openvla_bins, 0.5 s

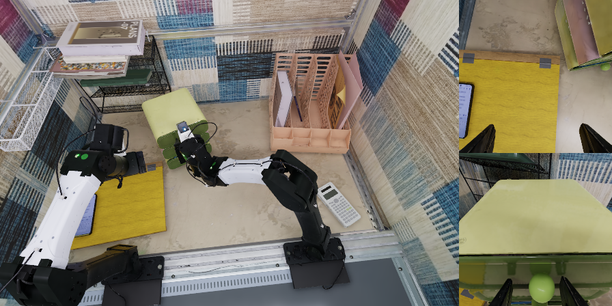R -167 -53 893, -43 -56 71, 89 -40 23, 46. L -328 46 786, -11 9 99, 97 -23 13, 84. Camera 901, -2 -55 -84

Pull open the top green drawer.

132 131 125 128 128 129 41 128 128 128 128 128 128 234
